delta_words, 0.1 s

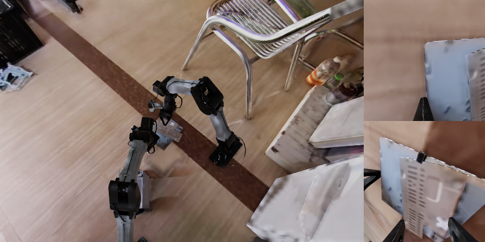R -86 925 441, -15 87 -46, 27 49 83, 58. L -166 957 324, 3 97 23, 65 -20 74, 0. Camera 971, 0 90 43, 100 0 0

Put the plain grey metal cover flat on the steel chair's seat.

R right 1 down 1 tipaway 0 open 1 L left 1 up 3 away 1 tipleft 1 open 1
